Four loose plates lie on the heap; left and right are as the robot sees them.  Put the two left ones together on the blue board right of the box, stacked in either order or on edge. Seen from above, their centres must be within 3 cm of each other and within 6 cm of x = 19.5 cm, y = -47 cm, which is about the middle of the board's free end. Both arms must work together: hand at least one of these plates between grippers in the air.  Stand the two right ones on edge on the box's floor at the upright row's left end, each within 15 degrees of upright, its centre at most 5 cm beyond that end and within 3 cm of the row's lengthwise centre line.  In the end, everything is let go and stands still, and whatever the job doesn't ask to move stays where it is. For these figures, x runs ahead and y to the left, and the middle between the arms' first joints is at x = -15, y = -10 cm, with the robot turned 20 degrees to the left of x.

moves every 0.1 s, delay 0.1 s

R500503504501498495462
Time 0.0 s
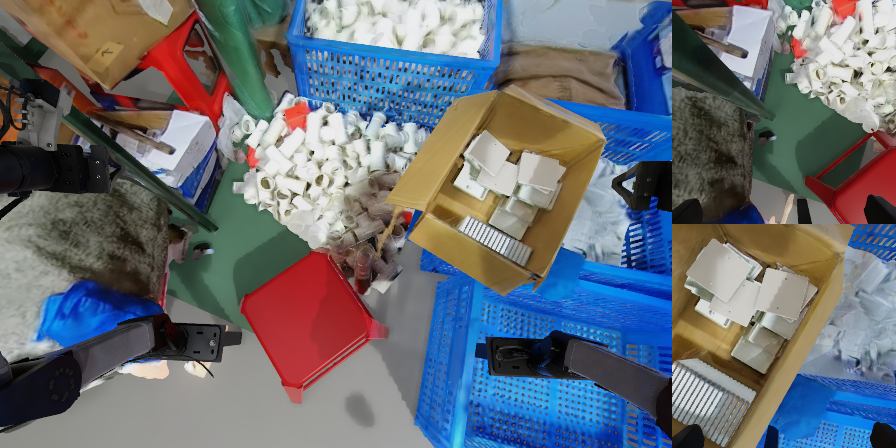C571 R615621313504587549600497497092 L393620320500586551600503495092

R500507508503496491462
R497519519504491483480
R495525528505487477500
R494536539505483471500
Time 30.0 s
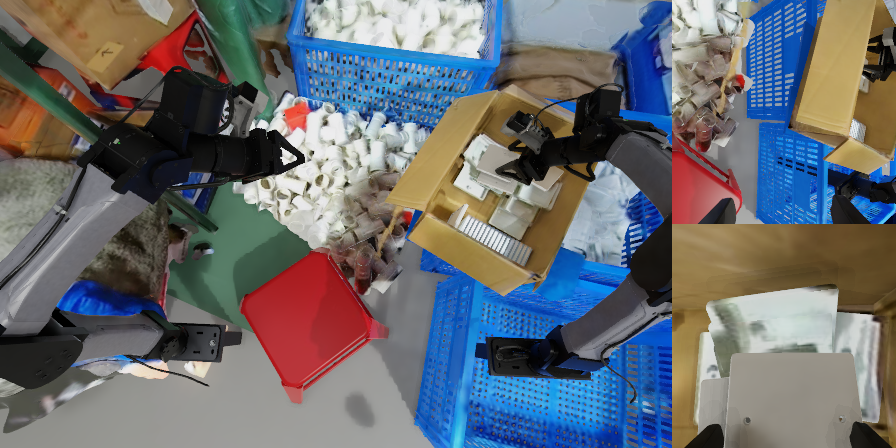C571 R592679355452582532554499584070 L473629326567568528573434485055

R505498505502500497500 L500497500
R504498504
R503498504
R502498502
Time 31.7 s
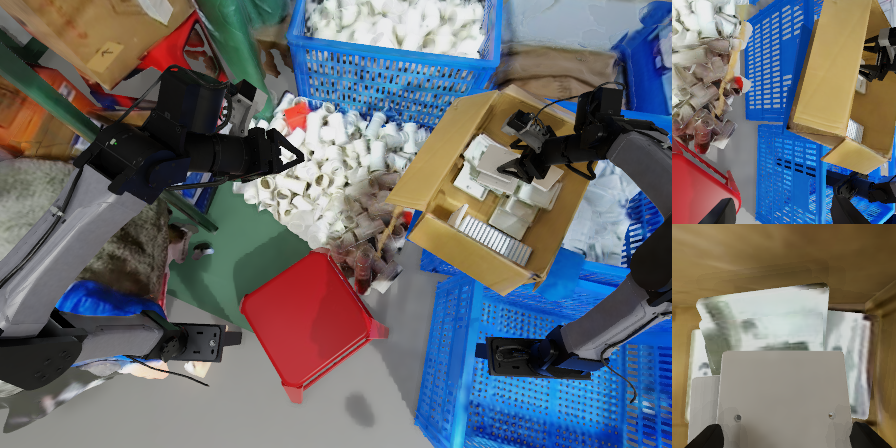C571 R593678356454582533554497584075 L473628326568568529573434485055

R503505500499501500512
R507511500497502500500
R507514499496502501500
R506516498496502501500
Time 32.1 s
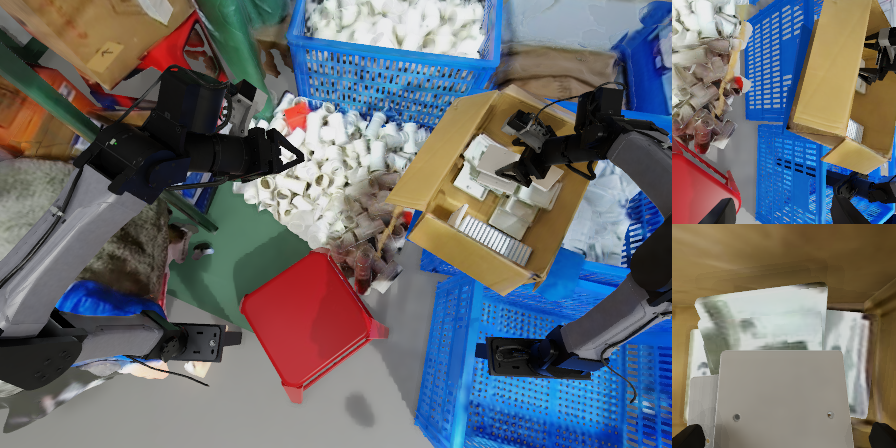C571 R594679356454582533555497584091 L473628326568568529573434485055

R503517498495501501500
R500517497495500501500
R500518497495500501500
R500516497495500501500
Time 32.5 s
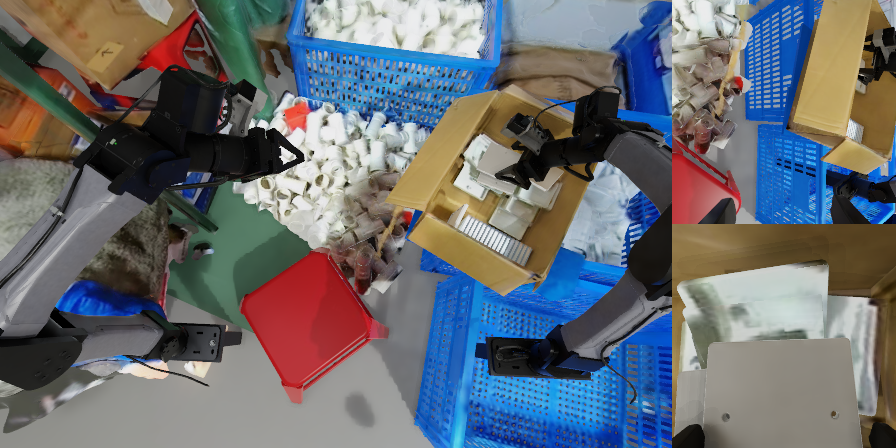C571 R595683356454583531555500583091 L473628326568568529573434485055

R500515497496500501500
R500516497495500501500
R500516497496500500500
R500516496496500500500
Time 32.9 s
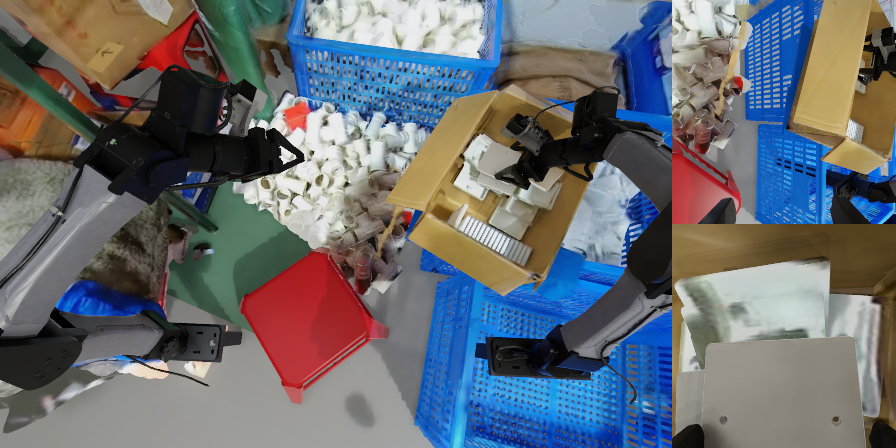C571 R595683356454583530555501583091 L473628326568568529573434485055

R500515496496500500500
R500516496496500500500
R499511497497500500500
R498507498498500500500
R498507498
R498507498
R498507498
R498507498
R498507498
R498507498
R499507498
R500507498
R500494500502500500500
R500482502505500499500
R497480502505499499500
R494478502506498499500
R493480502505498499500
R491481502505498499500
R492492500502498500500
R493503499499498500500
R493508498498499500500
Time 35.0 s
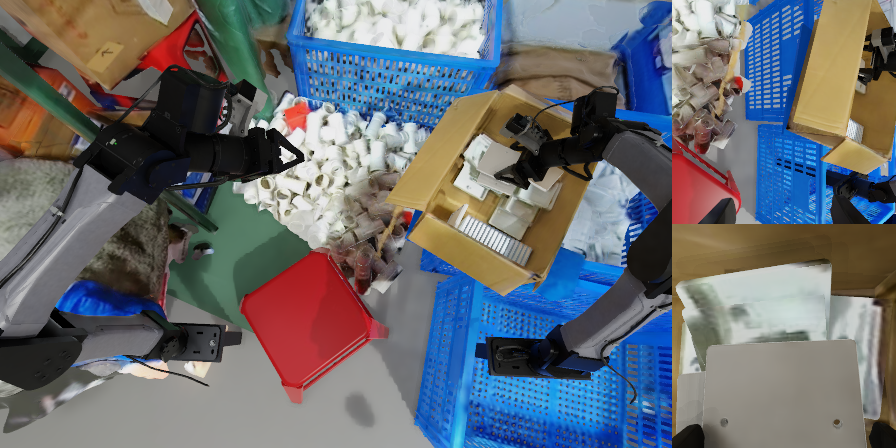C571 R594683356453583530555501583091 L473628326568568529573434485055

R494513497496499501500
R494514497496499501500
R494515497496498501500
R494514497496498500500
R494514496496499500500
R494514496496499500500
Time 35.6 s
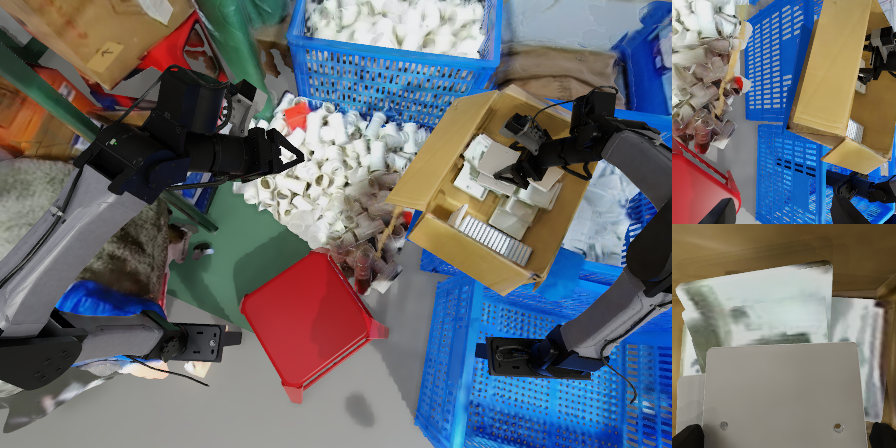C571 R594683356453583529555502584091 L473628326568568529573434485055

R495514496497499500500
R496510497
R497506498499499500500
R497506498
R497506498
R497506498
R497506498
R497506498
R497506498
R497506498
R497506498
R499494500502500499500
R500481502505500499500
R498479502506499499500
R495477502506499499500
R493478502506498499500
R492480502505498499500
R493491500502498500500
R494503499499498500500
R494508498498499500500
R494513497496499501500
R494513497496499501500
R494514497496498501500
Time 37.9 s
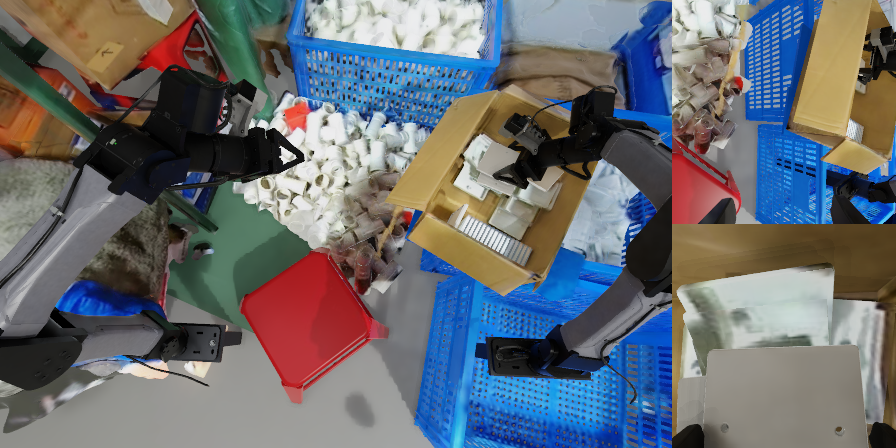C571 R594683356453583529555502584091 L473628326568568529573434484055

R494514497496498500500
R494514497497499500500
R495513496497499500500
R495513496497499500500
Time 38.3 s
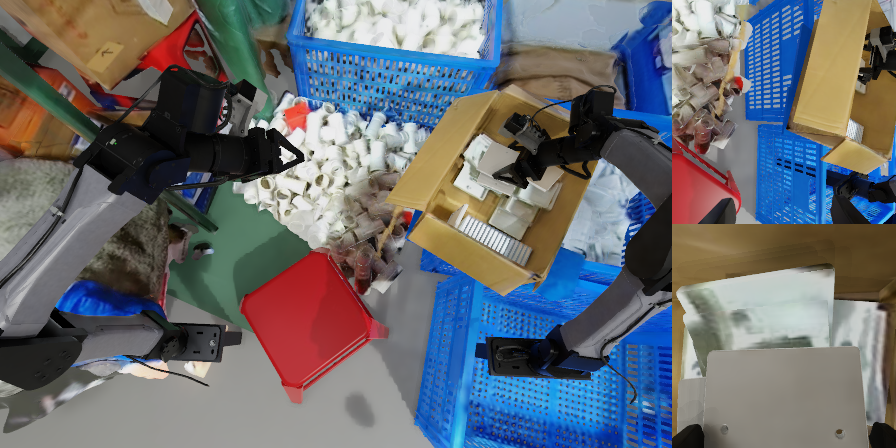C571 R593683357452583529554502584091 L473628326568568529573434484055

R496509497
R497505498499499500500
R497505498
R497506498
R497506498
R497506498
R497506498
R497506498
R497506498
R497506498
R499493500502500499500
R500480502505500499500
R498478502506499499500
R495475503507499499500
R494477502506498499500
R493478502506498499500
R493491500502498500500
R494502499499498500500
R494507498498499500500
R494513497496499501500
R494513497496499501500
R494514497496499500500
R495513497496499500500
R495513497497499500500
R495513497497498500500
R495513497497498500500
R496509498498499500500
R497505498
R497505498
R496505498
R497505498
R497505498
R497505498
R497505498
R497505498
R497505498
R498495500501500500500
R500485502504500499500
R500481502505500499500
R500478503506500499500
R498477503506499499500
R496477502506499499500
R495477502506499499500
R495477502506499499500
R494482502505498499500
R494486501504498500500
R495486501504499500500
R495486501504499500500
R495486501504499500500
R495486501504499500500
R495486501504499500500
R495486501504499500500
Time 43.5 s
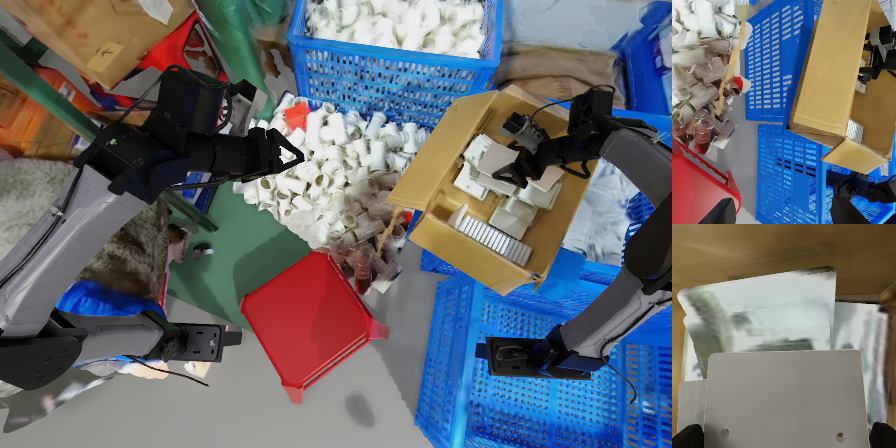C571 R593683357452583528554502584091 L473628326568568529573434484055

R497487500503499500500
R501490499
R503494498
R503497498
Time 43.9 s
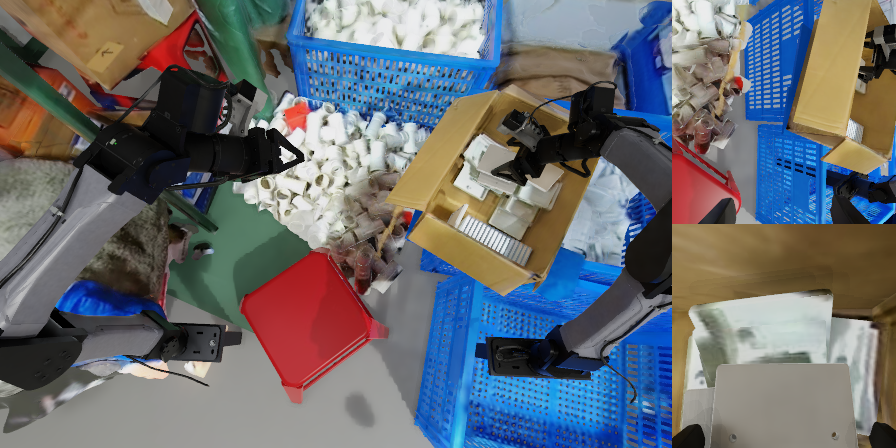C571 R592681358452582531553499585091 L473628326568568529573434484055

R503498498
R502498498
R502498498
R503498498
R503498498
R503498498
R503498498
R502498498
R502498498
R501498498
R501498498
R500498498
R501498498
R500498498
R500498498
R500498498
R500498498
R500498498
R500498498
R500497499
R500497499
R500497499
R500497499
R500506499498500500500
R500515498496500501500
R500518497495500501500
R500522497494500501500
R500524496494500501500
R499527496493500501500
R499528496493500501500
R499529495492500501500
R500526496493500501500
R500524496494500501500
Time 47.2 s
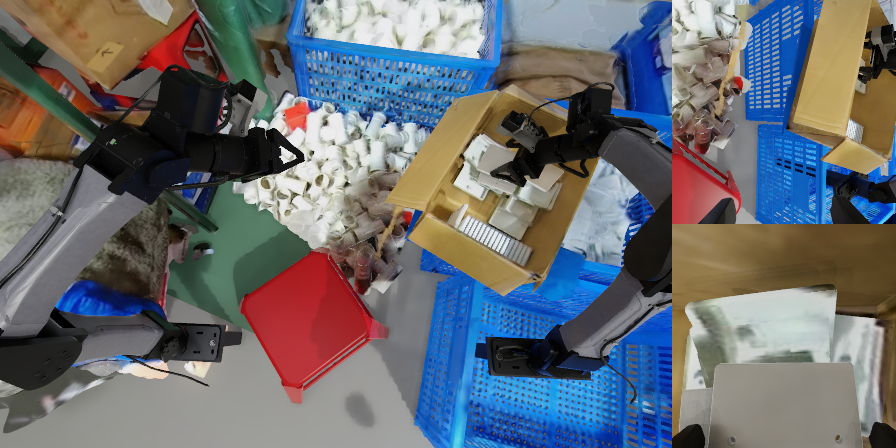C571 R592682357452583530553500585091 L473628326568568529573434484055

R500522496494500501500
R500522496494500501500
R500517497495500501500
R500512498497500500500
R500512498497500500500
R500513498497500500500
R500513498497500500500
R500513498497500500500
R500513498496500501500
R500513498496500500500
R500512498497500500500
R500512498497500500500
R500512498497500500500
R500512498497500500500
R500513498497500500500
R500512498497500500500
R500512498497500500500
R500511498497500500500
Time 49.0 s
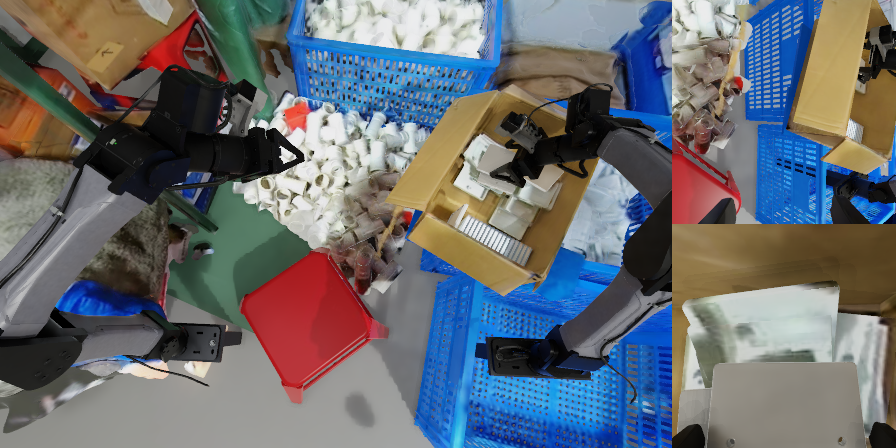C571 R592683357452583529553501585091 L473628326568568529573434484055

R500510498497500500500
R500510498497500500500
R500510498
R500509498
R500509499
R500509499
R500509499
R500509499
R501509499
R501508499
R501504499
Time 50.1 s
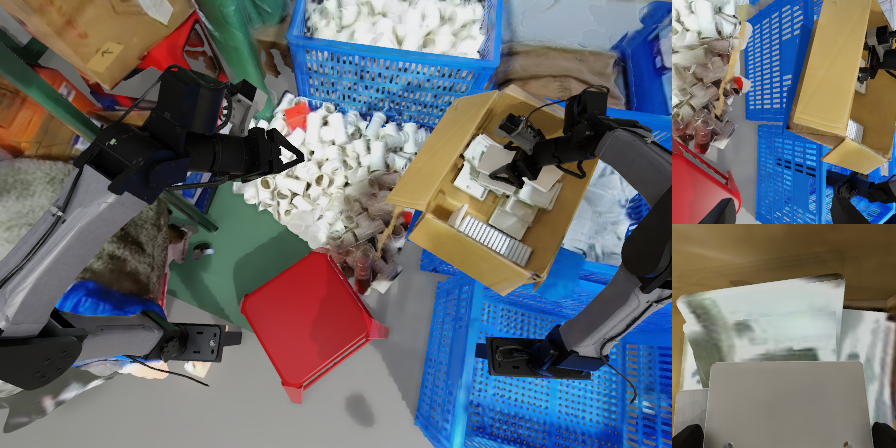C571 R592685357452583528553503585091 L473628326568568529573434484055

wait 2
R500506499498500500500
R500511498
R500511498497500500500
R500510498
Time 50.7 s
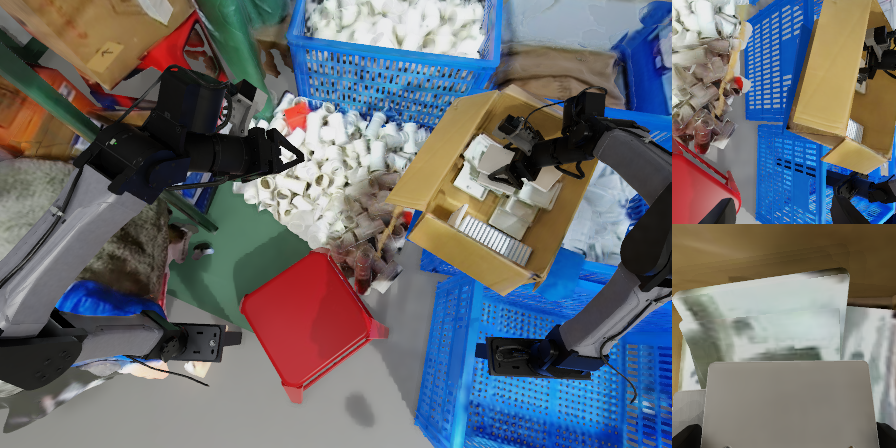C571 R592686357452583527553503585091 L473628326568568529573434484055

R500510498497500500479
R500509498497500500479
R501509499498500500484
R501509500498500500484
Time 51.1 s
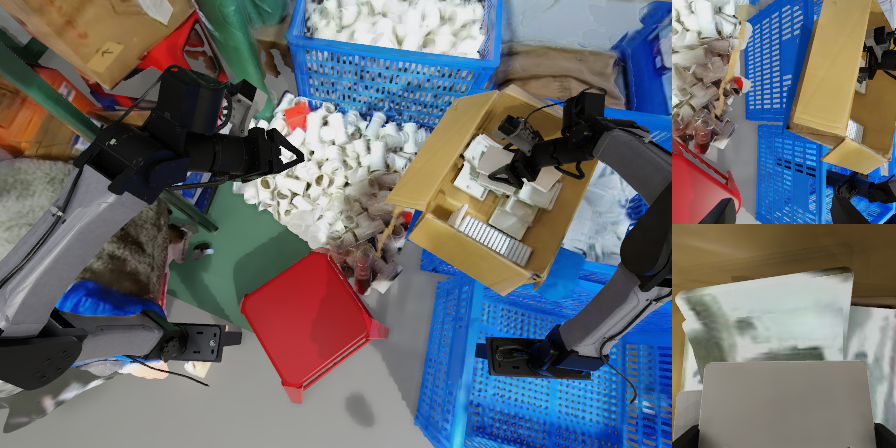C571 R591686356451583526553504585086 L473628326568568529573434484055

R501509500498500500484
R501509500
R501509500
R499494501500500500490
R498478502502500499490
R493465499503500502490
R489453496504500504490
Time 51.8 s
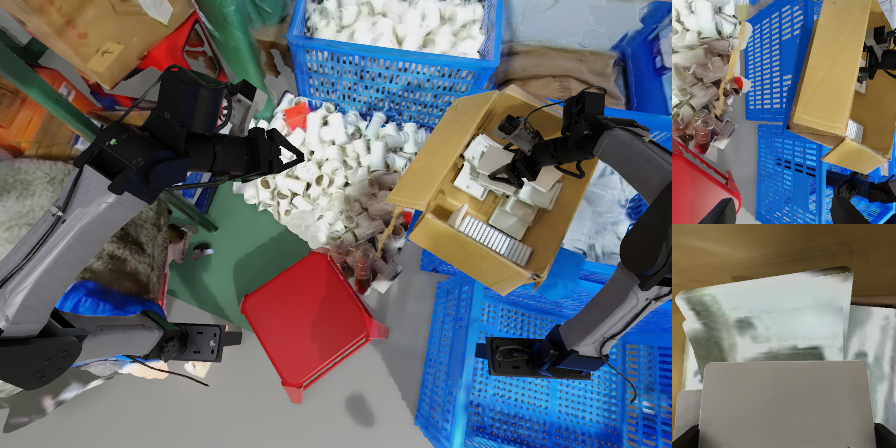C571 R592685357451584526553505585086 L473628326568568529573434484055

R478441482503500507490 L513504501498501496500
R468429470503500510490 L526508502496503493500
R456415465506500513490 L551506504496504485500
R450413460506500515490 L570506505495505479500
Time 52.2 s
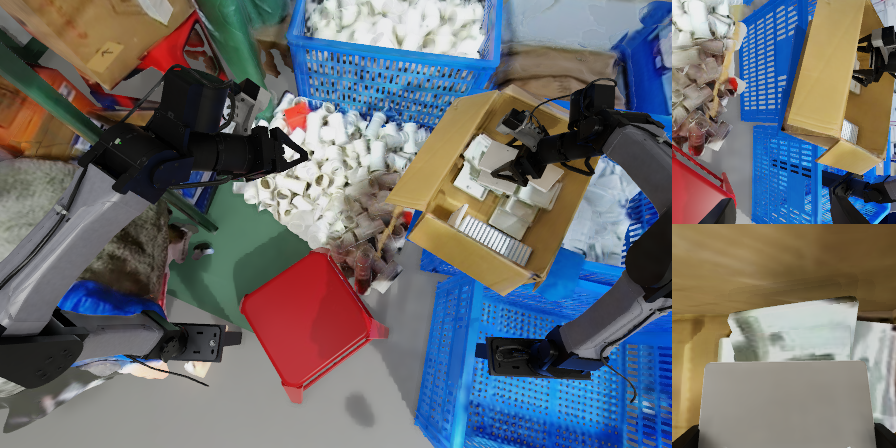C571 R588674353449582527552505585086 L477628327570565528571431484055

R444416464509501517490 L584501506494504473500
R442420470512502518490 L591495509494504469500
R443431473512504515490 L593481513497503466500
R445436479514507512490 L591470515500502465500
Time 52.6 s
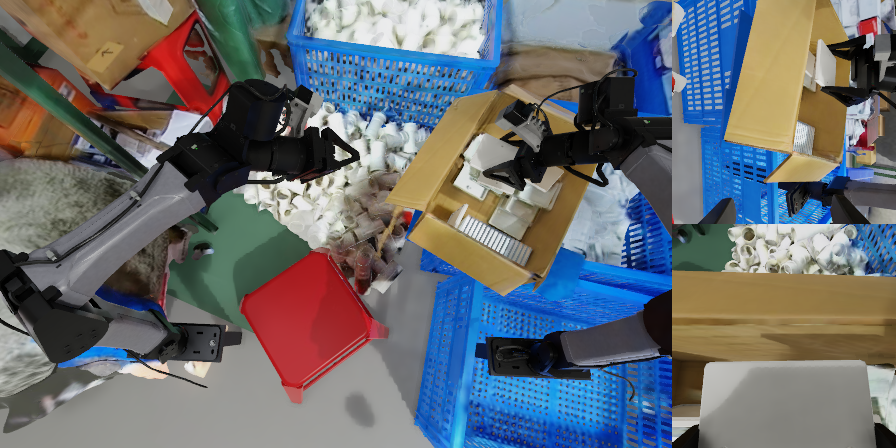C571 R572653342441574532551503586086 L502631328584550520553417485055

R449443483514507512490 L582468518501499469500
R453448486514508512490 L575465521503496472500
R464453492513508512490 L562468519503496478500
R470457496512508511490 L552477516503496483500
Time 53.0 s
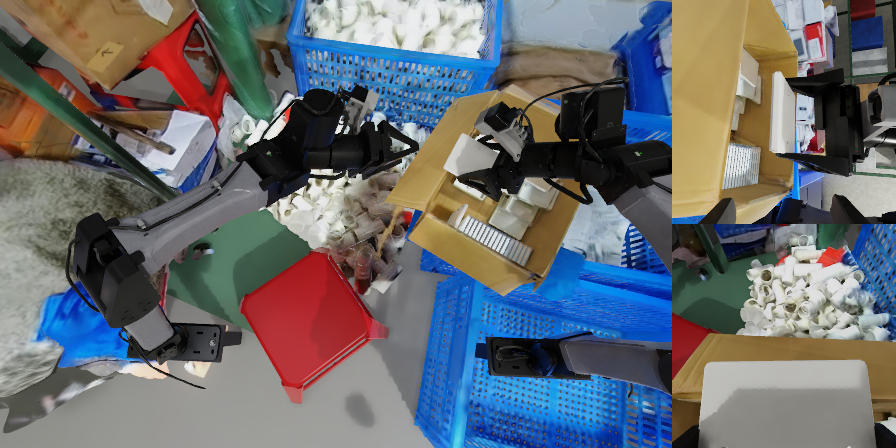C571 R555641334435566538551501586086 L527630332594529517531406486055

R480462500511508509490 L539495513499496492500
R487466501511507508490 L530510510496496499500
R494471502510506506490 L523512508496496501500
R498473503510505505490 L519512506496496502500
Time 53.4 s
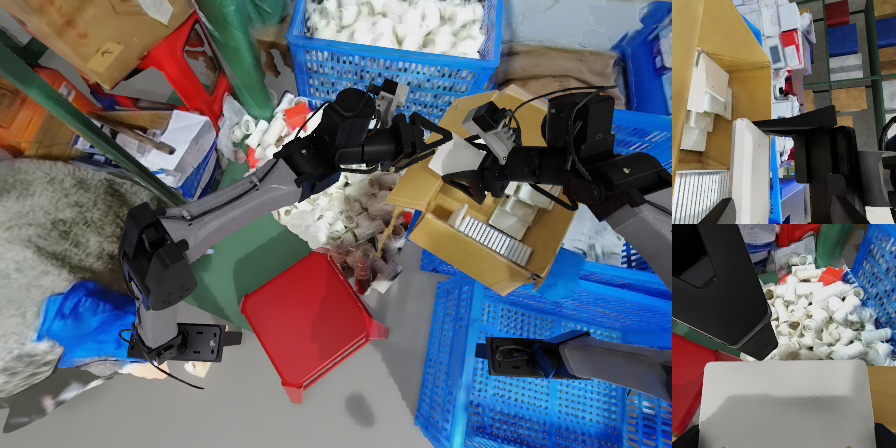C571 R548637332434562542555502583086 L539628336596521518523404486055

R497472502510503506490 L515511503497497502500
R495472501510501506490 L513510500497498502500
R494474499508499506490 L511510497498499502500
R492476498507497507490 L510509496
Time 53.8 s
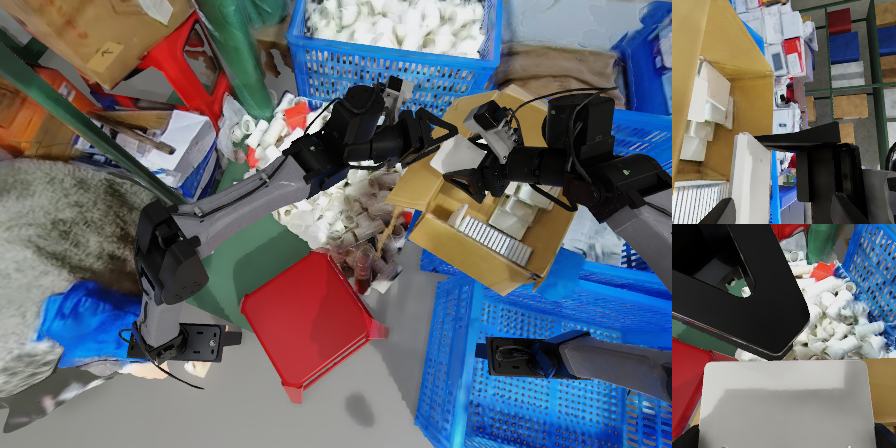C571 R549638333436563544558501581086 L542629338595521521524404488055

R492476498507497507490 L509509495
R492475498507497507490 L509509495
R492475498507497507490 L507503494499502500500
R492475498507497507490 L505496493501503498500
R492475498507497507490 L505497493501503498500
R492475498507497507490 L505497494501502498500
R492476498507497506490 L505497494501502498500
R492476498507497506490 L505497494501502498500
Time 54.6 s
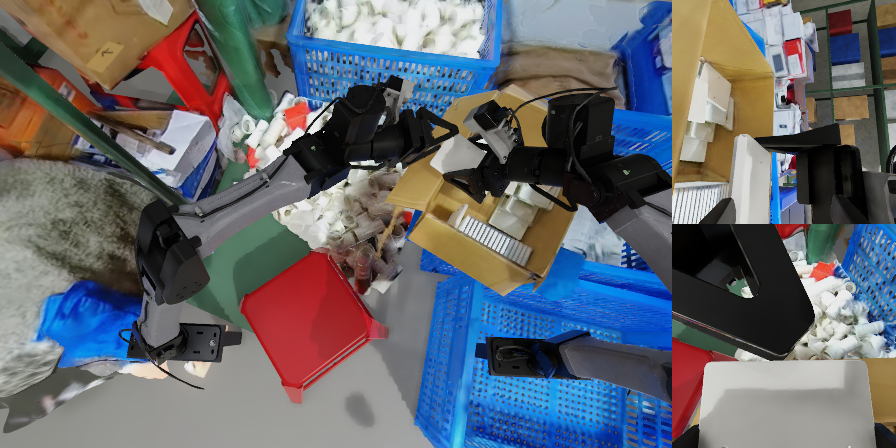C571 R549638333436563545558502581086 L542629338595522521525404488055

R493477499507497506490 L505498494
R493478499507497506490 L505498494
R493479499507497506490 L505499494
R493479499507497505490 L505499494
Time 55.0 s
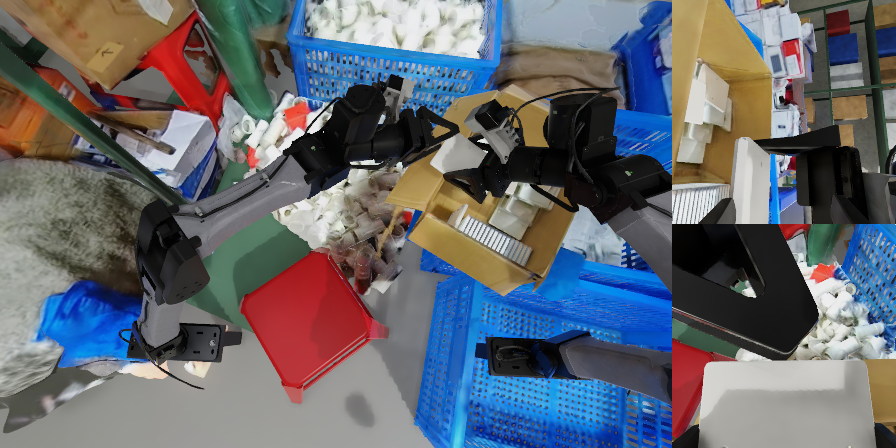C571 R549637333436562545558502581086 L542628338595521521524404487055

R493480500506497505490 L505500494
R493481500506497505490 L505500494
R493481500506497505490 L505500494
R493481500506497505490 L505500494
R493481500506497505490 L505500494
R493481500506497505490 L505500494
R493481500506497505490 L504500494
R493481500506497505490 L504500494
R494483501506497504490 L504501494
R494485502506498504490 L504503494
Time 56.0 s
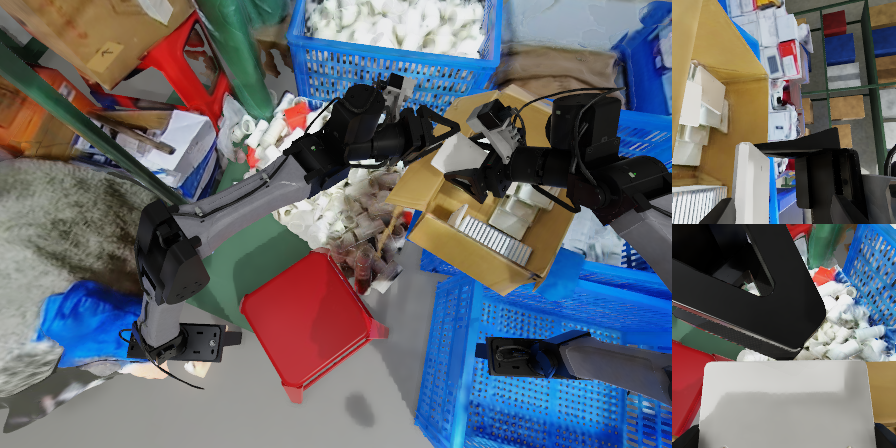C571 R549636332435561545558502581086 L542627339596519521522404486055

R494487502505498504490 L503504494
R494487502505498503490 L503505494
R494488502505498503490 L503505494
R494488502505498503490 L503505494
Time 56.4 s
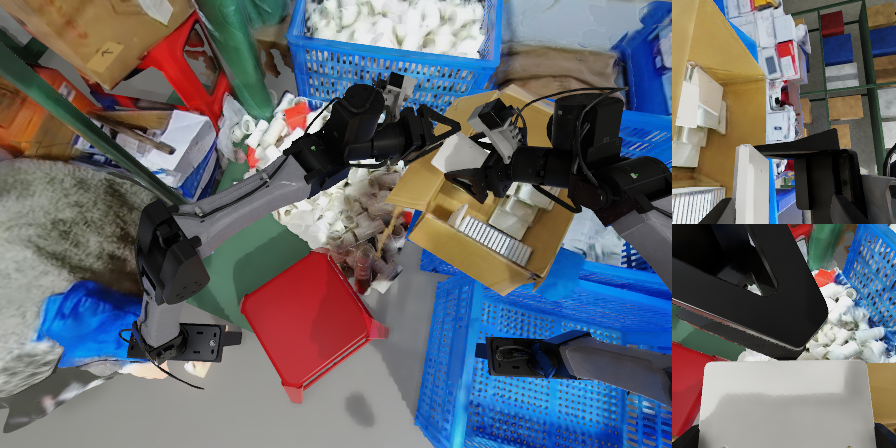C571 R549635332435561545558502581086 L542627339596518521522403486055

R494488502505498503490 L503505494
R494488502505498503490 L497497499501502499500
R494488502505498503490 L491488504504501496500
R494489502505497503490 L494495502504500497500
R495491501504497502490 L497504499503498499500
R496495501502498501490 L502519496497498504500
R496495500502498501490 L507532494492499509500
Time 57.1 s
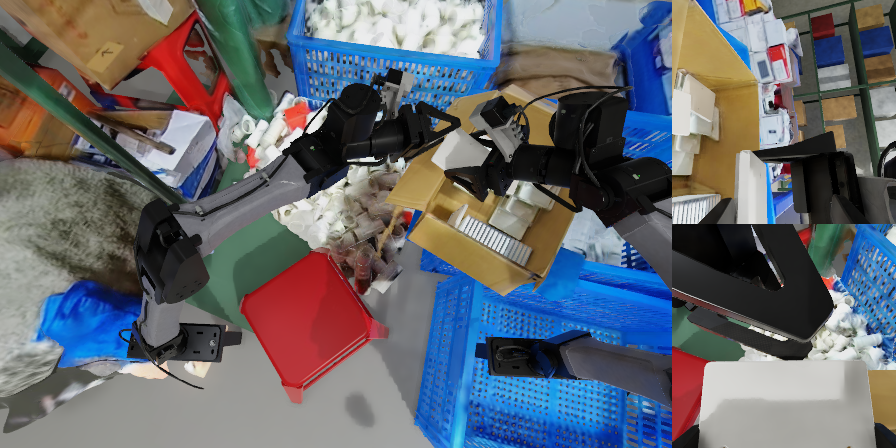C571 R548633333433559546558501582086 L542625340596514522518403483055

R497495501 L508531491491500509500
R497496501 L508531490491501509500
R497496501 L508530490492501508500
L506528493493501507500
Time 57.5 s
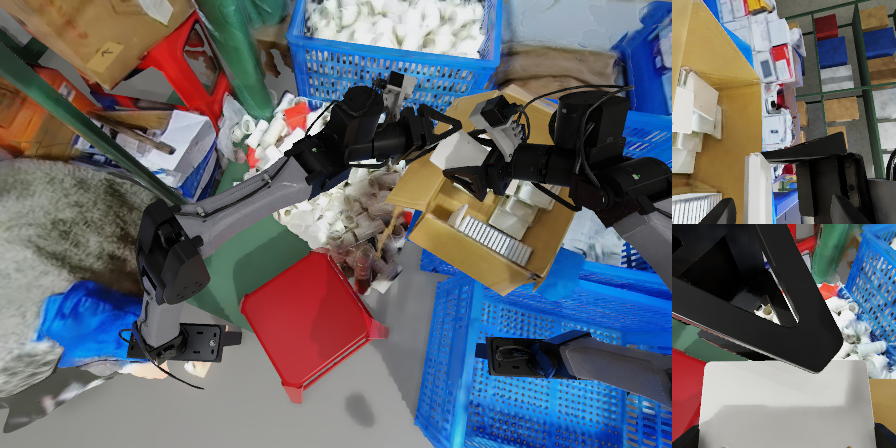C571 R546631332430555545555501584086 L544627337596517521520403484055

R507507502499504496490 L498518505495498505500
R509511503497505495490 L493512512496496504500
R509511503497505494490 L490506513498497503500
R509512503497505494490 L489500512500498501500
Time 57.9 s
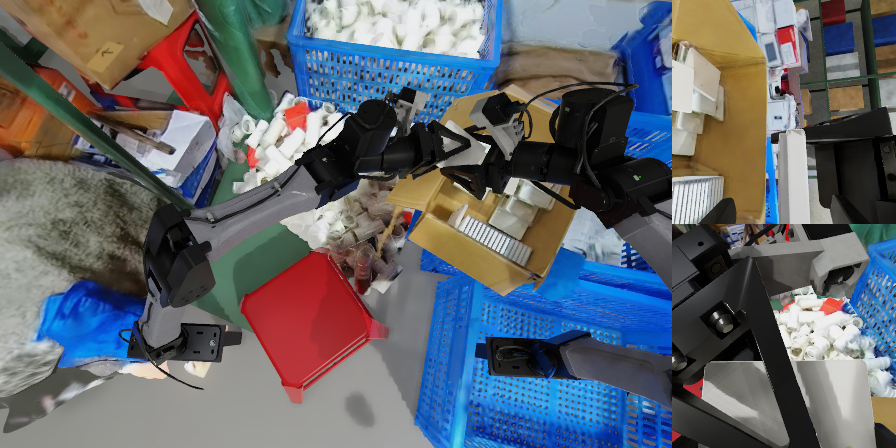C571 R545629332427552545553501585086 L547630333597519517521403486055

R510512503497505494490 L489501512
R510513503497505494490 L489501513500497501500
R510513503497505494490 L489501514500496501500
R510513503497505494490 L489501515500496501500
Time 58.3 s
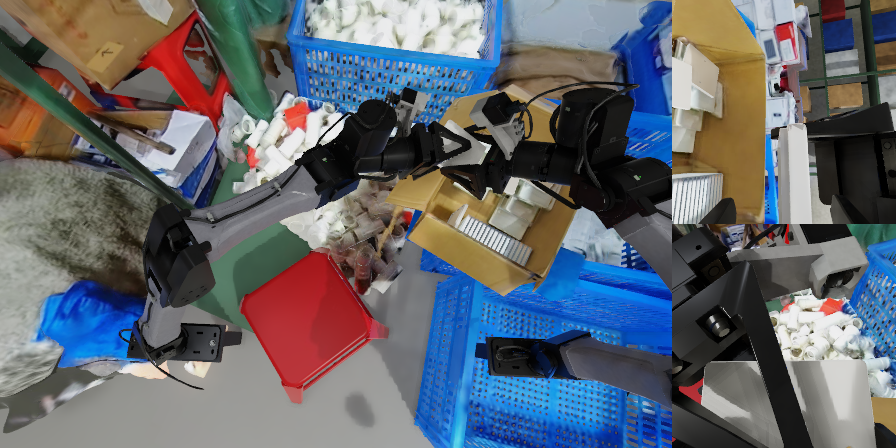C571 R545629332427552545553501585086 L547630332597519516521403486055

R509513503497505494490 L489501515500496501500
R510513503497505494490 L489501515500496501500
R509512503497505494490 L489501515500496501500
R509512503497505494490 L489501515500496501500
R509512503497505494490 L489501514500496501500
R509512503497505494490 L491501511500497501500
R509512503497505494490 L494501505
R509512502497505495490 L497499501
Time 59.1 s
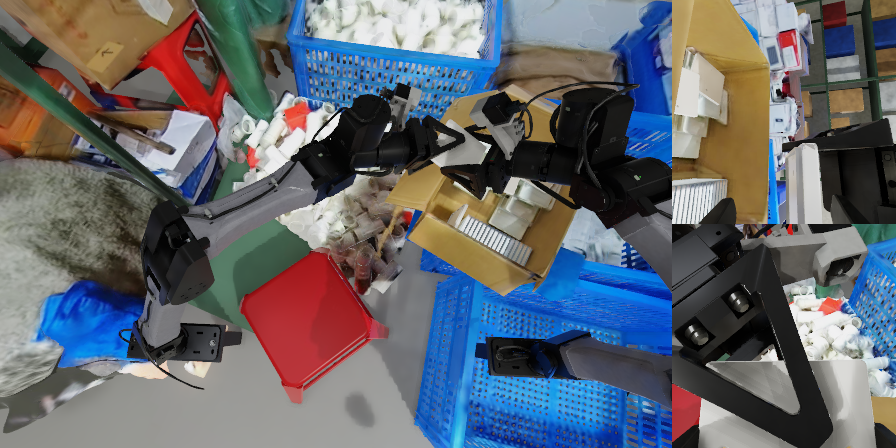C571 R545629332428552545553500585086 L545631336596519518522403487055

R507511501497504496490 L498499500
R505509500497502497490 L498499500
R504509499497501497490 L498498500
R504508499497501498490 L498498500
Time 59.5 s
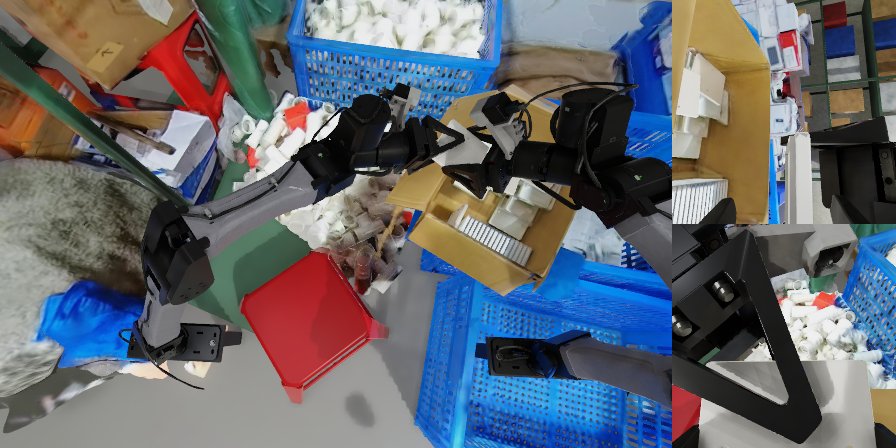C571 R546630333430554547555499583086 L545631336596519518522403487055

R503507500498501498490 L498498500
R503506500 L498499500
R503507500498501498490 L498498500
R503506500 L498499500
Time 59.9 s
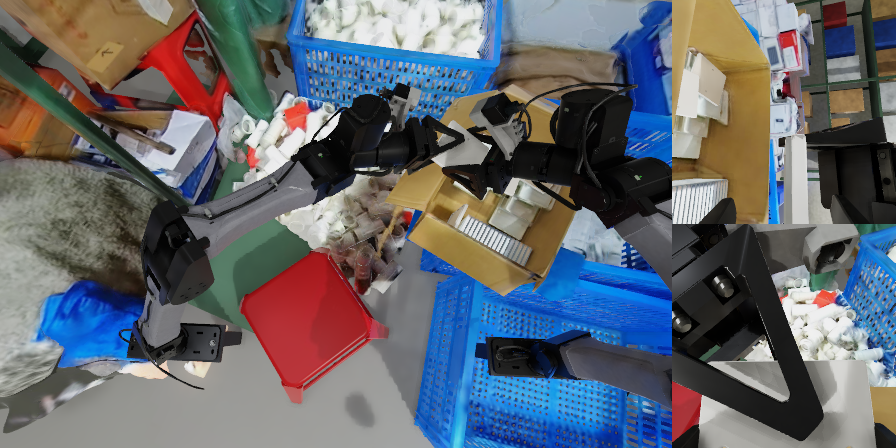C571 R546630333430555547555500583086 L545631336596519518522403487055

R503506500 L498498500
R503506500 L498499500
R503506500 L498499500
R503506500 L498499500
R502506500 L498499500
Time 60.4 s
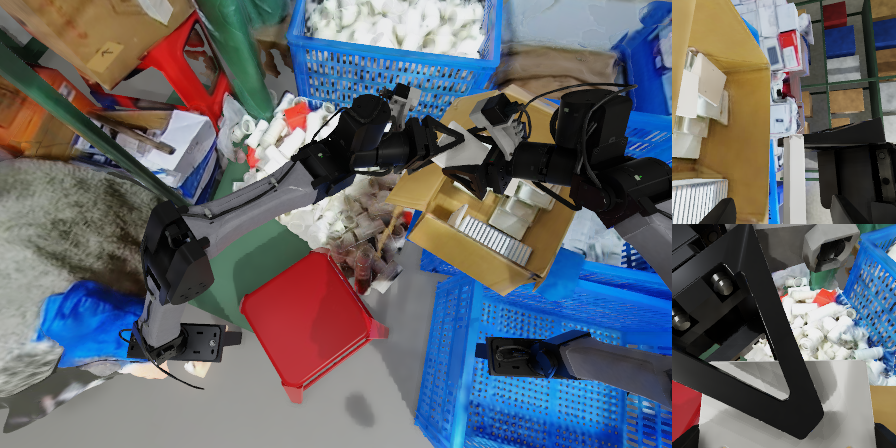C571 R546630333431555547555500583086 L545631336596519518522403487055

R502505500 L498499500
R502505501 L498498500
R502505500 L498497500
R502505500 L498496500
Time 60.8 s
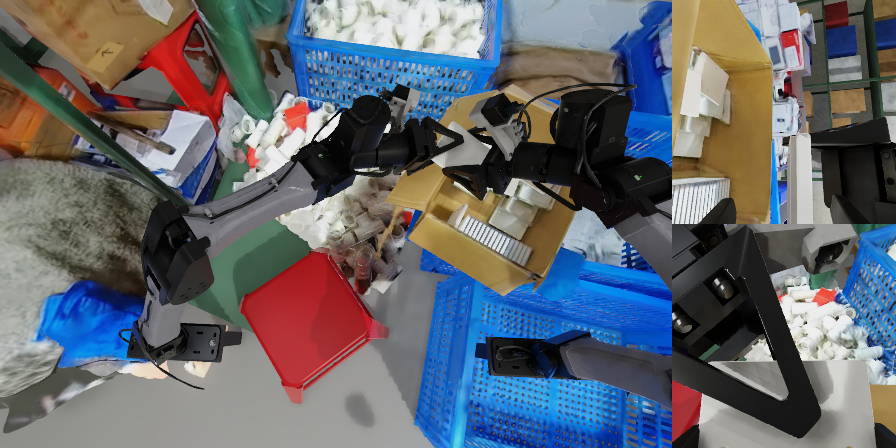C571 R546630333431555547556500583086 L545632336596520518522403487055

R502505500 L498495500
R502505500 L498495500
R502505500 L498495500
R501502500 L498490499
R500499500500500500490 L497486498502500498500
L497484497502500498460
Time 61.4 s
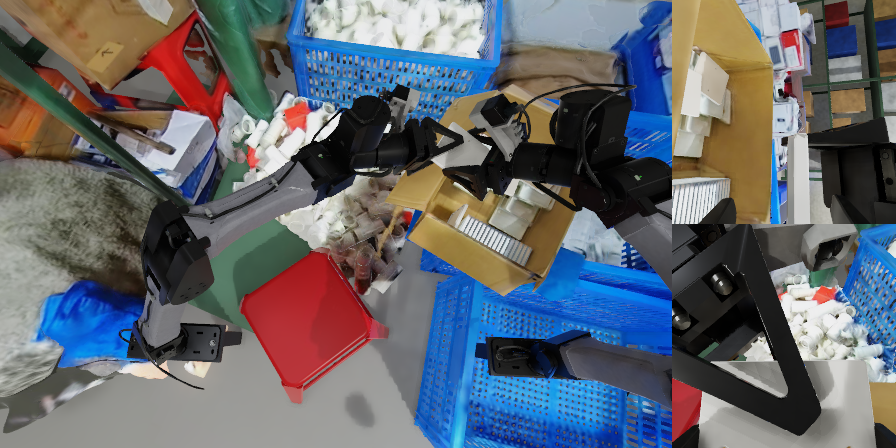C571 R547631332431556546556500583086 L545632336596520518522403487055

L496483497502500497460
L496482497502500497464
R499498501 L496485498502500498484
R500498502 L497488499501499499491
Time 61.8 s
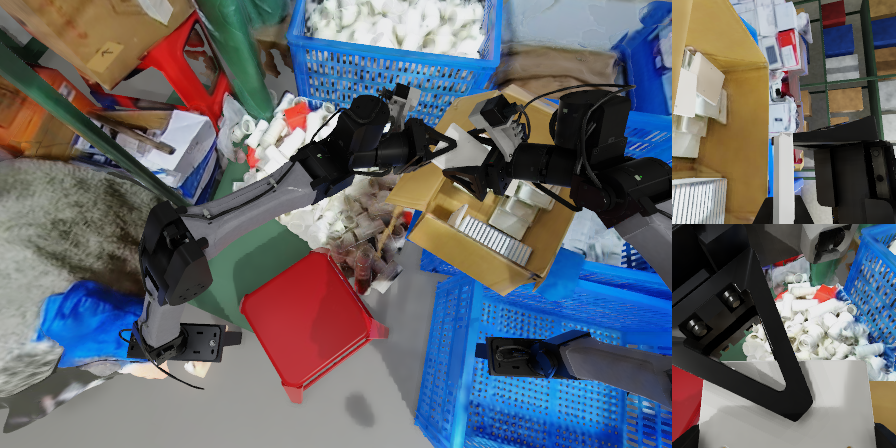C571 R547631332431556546556500583086 L545630335597519518521403486009

R500498502 L497488499501500499491
R500498501501500501514 L498494500500500500491
R499498501501500501506 L499499500
R504491495501499501505
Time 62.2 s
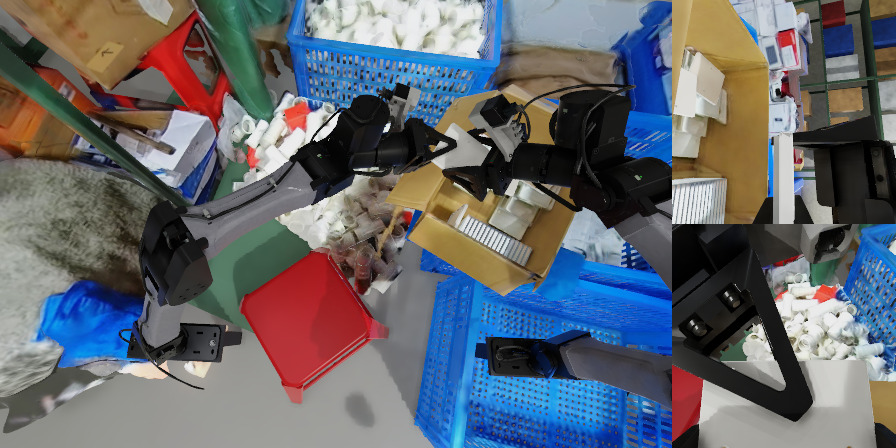C571 R547631332431556546556500583088 L545630335597519518521403486009

R508485490
R518481484500497501500 L499498501
R527480480498496501500 L499497501
R542502486490492497500 L499498501
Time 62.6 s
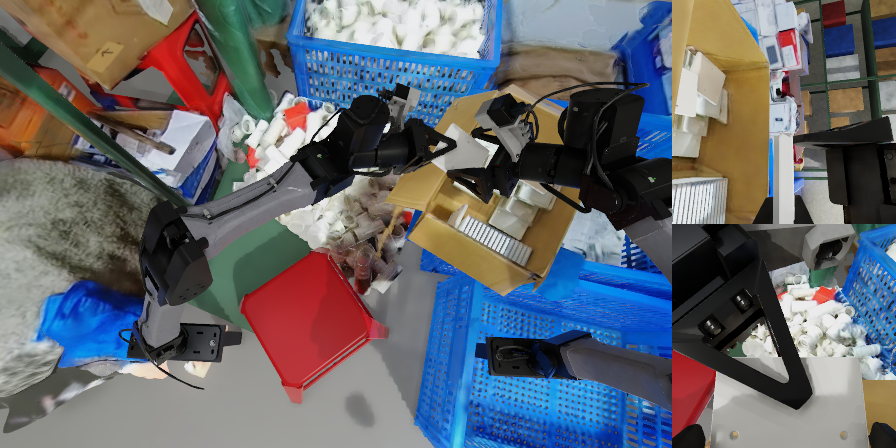C571 R549627331432556547555498583091 L545631335597519518521403486009

R550525491483488494500 L499497501
R555552498479487488500 L499497501
R555573501477487484500 L499497501
R545585504480488484500 L499497501
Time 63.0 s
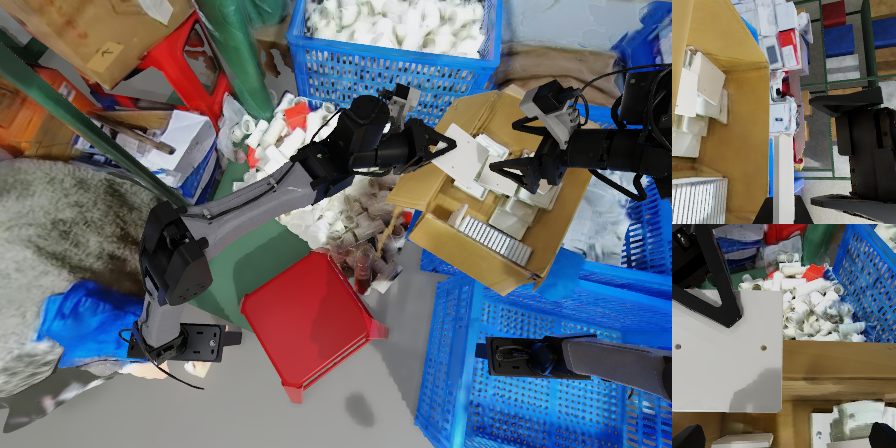C571 R568630334436565541553499585091 L545631335597519518521403486009

R538585509487490485500 L499497501
R535582515491493485500 L499497501
R536584518492495484500 L499498501
R537575527496497484500 L499497501
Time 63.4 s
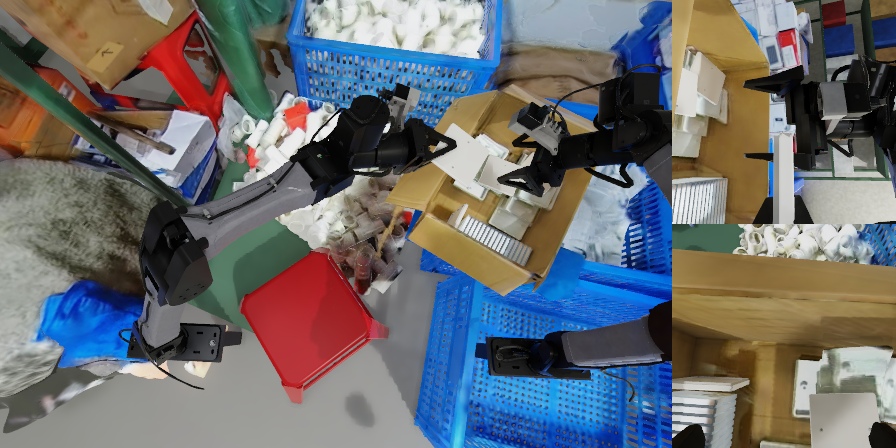C571 R580652339445579527546502589091 L545631335597519518521403486009

R538567532499498485500 L499497501
R534559528499498486500 L499498501
R531555524499499488500 L499498500
R524542519499499490500 L499497500
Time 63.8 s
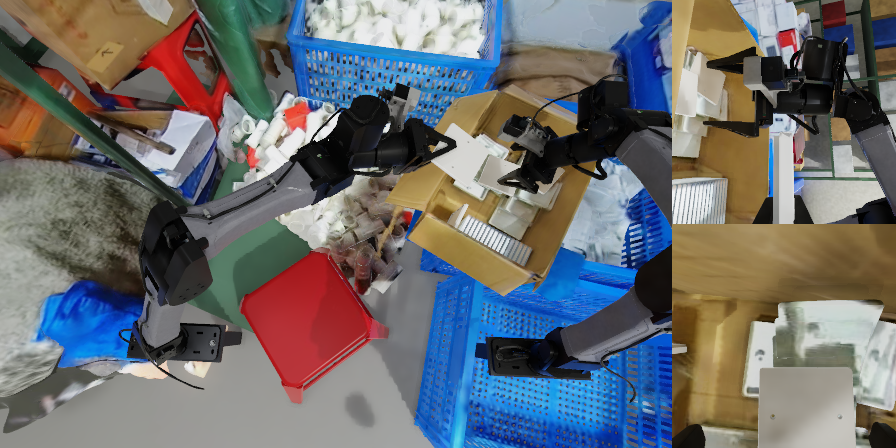C571 R589671348457587524544497590091 L545631335597519518521403486009

R519532514500500491500 L499498500
R511521509500499493500 L499497500
R505515505499499495500 L499498500
R502514502498499497500 L499497500
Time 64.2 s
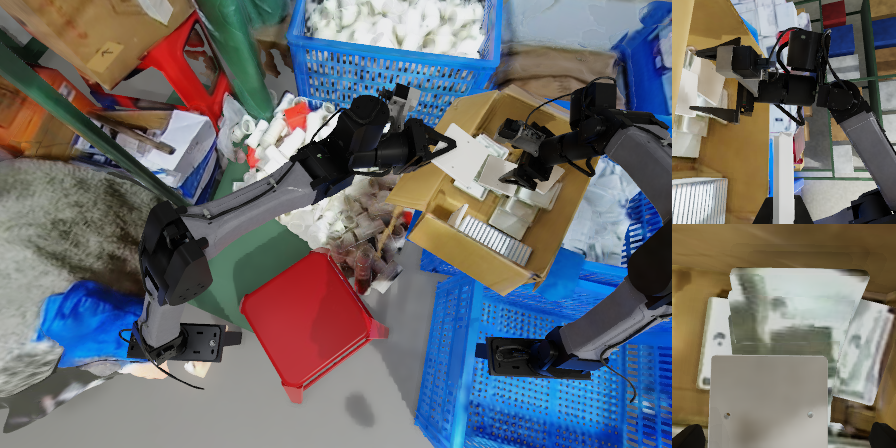C571 R594677352464590526542490590091 L545631335597519518521403486009

R500515499497499499500 L499498500
R501516498496500500500 L499497500
R500516497495500500500 L499498500
R498518492493500503500 L499498500
